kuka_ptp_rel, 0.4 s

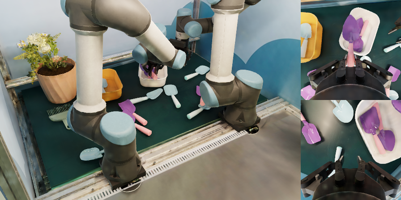R joints -194 -82 124 -132 -90 -134, 471 -285 97, 0 0 -100, 87 50 0, 46. L joints -243 -80 123 -148 -76 -53, 407 -65 122, 32 -10 -94, -16 -99 6, 22. Camera -633 538 830, 70 -40 -59, -49 -87 0

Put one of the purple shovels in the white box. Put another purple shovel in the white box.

R: PTP_REL {A1 -4.11, A2 0.30, A3 3.62, A4 -3.80, A5 -0.33, A6 2.62}
R: GRIP(46.2)
L: PTP_REL {A1 2.22, A2 6.49, A3 -3.62, A4 -4.44, A5 -4.19, A6 9.20}
L: GRIP(0.2)
